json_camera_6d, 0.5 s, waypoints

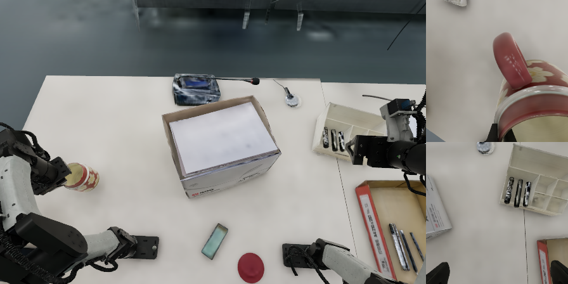R 391 14 543, 3 -12 99, 100 4 -3, 94. L -483 129 695, -15 41 90, 73 -57 38, 6. Camera 835, 0 -38 -92
{"right": {"position": [0.391, 0.014, 0.543], "rotation": [0.039, -0.992, -0.123, 0.999, 0.043, -0.027], "gripper": 0.094}, "left": {"position": [-0.483, 0.129, 0.695], "rotation": [-0.671, -0.711, 0.211, 0.727, -0.575, 0.377], "gripper": 0.006}}

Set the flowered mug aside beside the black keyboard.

{"right": {"position": [0.390, 0.014, 0.543], "rotation": [0.039, -0.992, -0.124, 0.999, 0.043, -0.026], "gripper": 0.094}, "left": {"position": [-0.537, 0.210, 0.669], "rotation": [-0.860, -0.492, 0.136, 0.495, -0.738, 0.459], "gripper": 0.000}}
